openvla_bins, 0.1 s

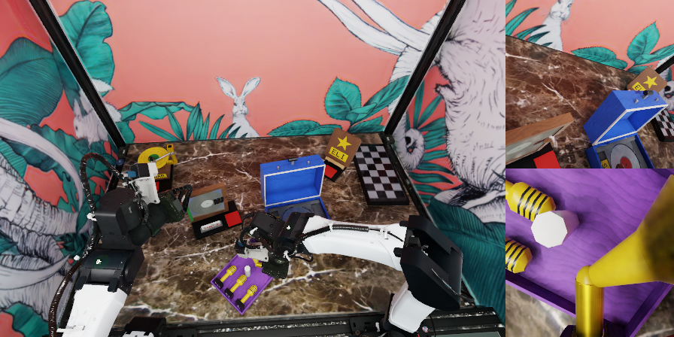R 49 279 757, -18 60 78, 22 -75 62, 14. L -166 53 649, 43 -48 77, 79 -21 -57, 27. Camera 827, -1 -63 -78

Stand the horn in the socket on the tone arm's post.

127 119 122 130 114 128 0 131 130 126 139 131 137 93
